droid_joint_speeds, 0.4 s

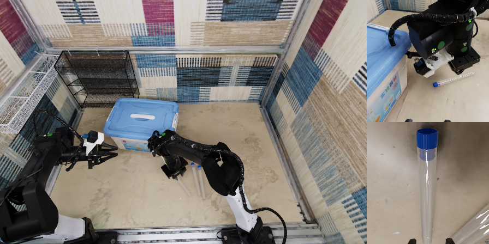R joints 49 122 98 -78 2 15, 239 -40 64, -12 -19 -97, 57 -82 9, 25. L joints 14 82 64 -73 72 92, 268 206 237, 22 -92 -31, -97 -23 0, 24. Camera -122 -53 886, 63 -2 -77, -3 -100 0

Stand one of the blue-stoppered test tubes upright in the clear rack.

[0.01, 0.00, -0.11, 0.11, 0.00, 0.01, 0.72, 0.00, 0.00, 0.01, 0.00, 0.00, 0.00, 0.73]
